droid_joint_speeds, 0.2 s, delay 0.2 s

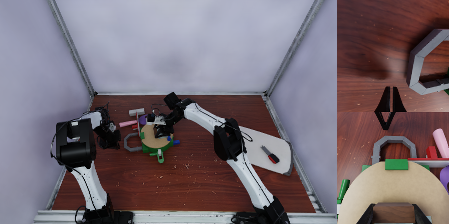R joints 36 148 133 -52 -39 -57, 394 130 74, -14 69 -71, 98 20 0, 46. L joints 11 110 71 -52 15 -3, 334 326 29, 2 -24 -97, 23 -94 24, 5. Camera -155 47 862, 66 2 -75, 1 -100 -2

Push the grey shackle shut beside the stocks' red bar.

[-0.01, 0.02, 0.04, -0.03, 0.00, -0.01, 1.00, -0.03, 0.05, -0.05, 0.10, -0.01, -0.03, 0.96]
